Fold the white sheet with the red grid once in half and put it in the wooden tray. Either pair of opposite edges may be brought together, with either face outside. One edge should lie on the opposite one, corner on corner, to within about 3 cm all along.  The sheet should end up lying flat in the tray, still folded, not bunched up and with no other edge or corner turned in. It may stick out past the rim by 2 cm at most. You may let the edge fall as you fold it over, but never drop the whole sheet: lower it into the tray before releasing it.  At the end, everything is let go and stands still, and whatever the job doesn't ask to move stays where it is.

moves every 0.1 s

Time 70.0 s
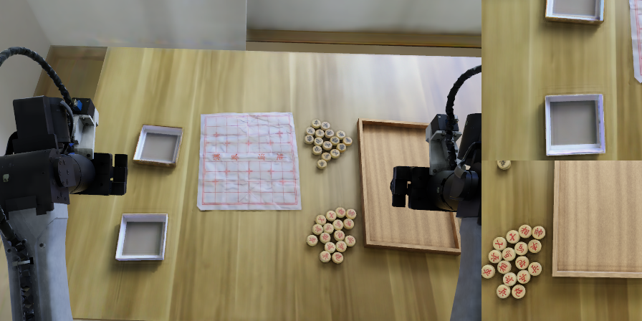C561 R576663326505588547600499491093 L437661335501586551600502496093

R491511506502499501481 L506510509501500500489
R483522512504499502481 L513519517502499500489
R470537520507499503470 L522533529503499500484
R465540528510500504480 L527537538505497499489
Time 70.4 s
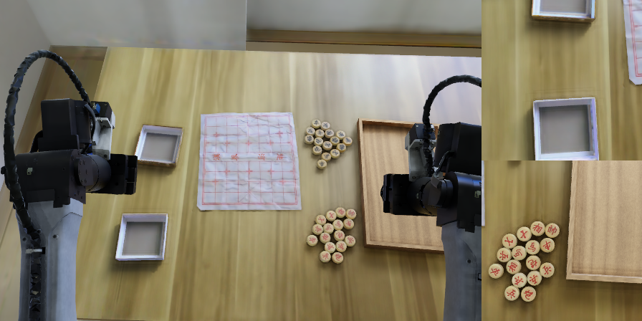C561 R569674328501589546600501496061 L442670339502587549600501493076

R461543536513501504470 L528539547508496500483
R461542542515503504479 L528541554509494500488
R460543545516504504469 L529544558509494499483
R460542547517505504480 L530545560509494499489
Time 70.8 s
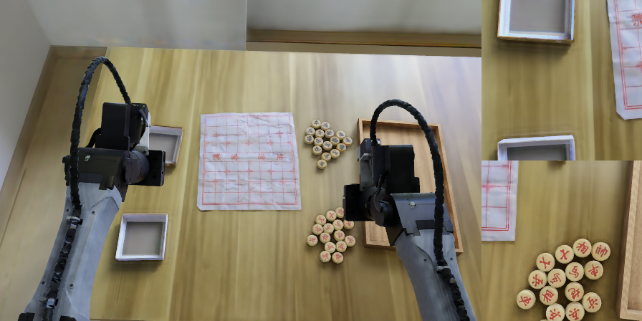C561 R554694335496586551600505500022 L453687352502586551600501493054

R460542549517505505474 L531544559510494499484
R459544550516505506484 L532543559511494499489
R461543549516505506500 L532544558511494499490
R461541548517505506500 L531544557510495499495
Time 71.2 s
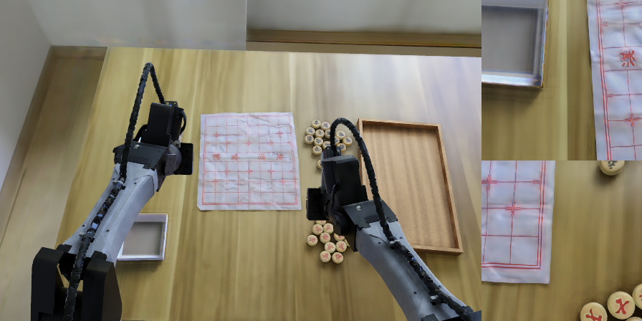C561 R541714345493583556600507501000 L464704368501584555600501495038

R466533543518504507500 L530544554510495499500
R471526538518503507500 L529544550509495499500
R479514532516503506500 L525536544510495499500
R484506527514503505500 L521528540510496498500
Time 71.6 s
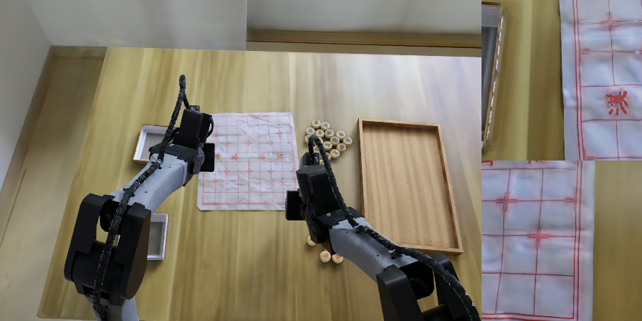C561 R533727353490577563599511502000 L473722379500583556600502497037

R490498520510503504500 L515514534510496498500
R494495513507503503500 L511506529509497498500
R498496508505503502500 L508499520507497499500
R498498505503502501500 L505497514505498500500
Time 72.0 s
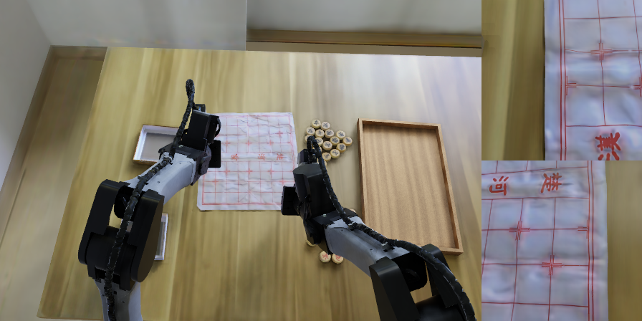C561 R531726357489572568599514502000 L476726385500579561600500499037

R499500503 L504497509504498500500
L502498507
L502499506
L502500504
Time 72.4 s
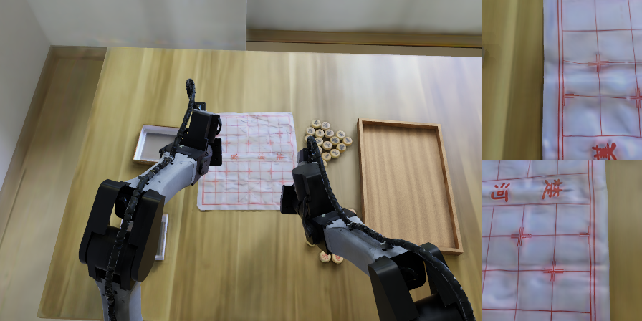C561 R531726358489571569599514501000 L476726386500578563600500500037

L502501503
L501500503
L500499502
hold
